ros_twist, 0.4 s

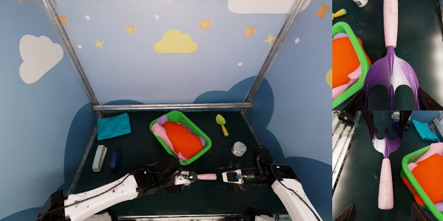R 158 -179 189, 20 80 -56, 94 1 34, 71. L 167 -5 168, 29 -58 -76, -94 -1 -34, 69. Camera -74 61 849, 70 -1 -71, -2 -100 -1

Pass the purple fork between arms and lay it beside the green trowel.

right_twist: {linear: {x: 0.020, y: 0.049, z: -0.049}, angular: {x: 0.01, y: 0.02, z: -0.03}}
right_gripper: {position: 0.070}
left_twist: {linear: {x: 0.000, y: 0.000, z: 0.000}, angular: {x: 0.00, y: -0.01, z: -0.01}}
left_gripper: {position: 0.028}
